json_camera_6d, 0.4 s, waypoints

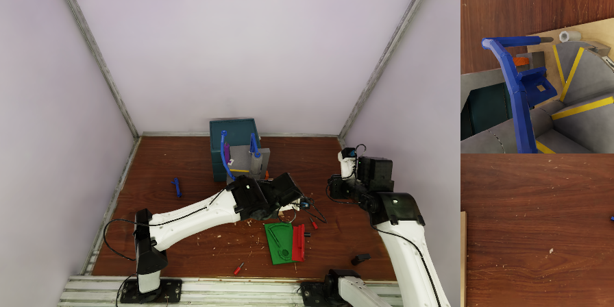R 346 92 707, 1 -9 100, 100 1 -1, 27. L 127 130 691, 28 2 96, -4 100 -1, 9. Camera 874, 0 -64 -77
{"right": {"position": [0.346, 0.092, 0.707], "rotation": [0.011, -0.996, -0.085, 1.000, 0.012, -0.007], "gripper": 0.027}, "left": {"position": [0.127, 0.130, 0.691], "rotation": [0.959, 0.041, -0.281, -0.044, 0.999, -0.006], "gripper": 0.009}}

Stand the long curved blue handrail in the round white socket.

{"right": {"position": [0.346, 0.092, 0.708], "rotation": [0.016, -0.997, -0.081, 1.000, 0.017, -0.009], "gripper": 0.027}, "left": {"position": [0.130, 0.136, 0.698], "rotation": [0.957, 0.050, -0.284, -0.059, 0.998, -0.021], "gripper": 0.000}}
